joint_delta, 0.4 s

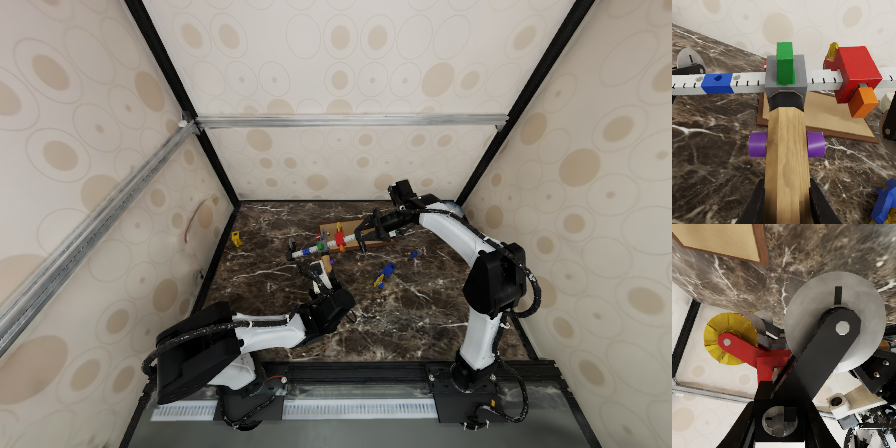R joints 21 114 101 -51 -50 106, 382 -21 210, -1 82 -57, -96 -16 -22, 30. L joints -62 85 29 21 -56 -49, 277 86 130, 95 -1 -32, 9 -94 31, 28. Camera -55 64 799, 63 -1 -77, -1 -100 0

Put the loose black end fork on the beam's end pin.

R503501495506501501470 L496500501501500499472
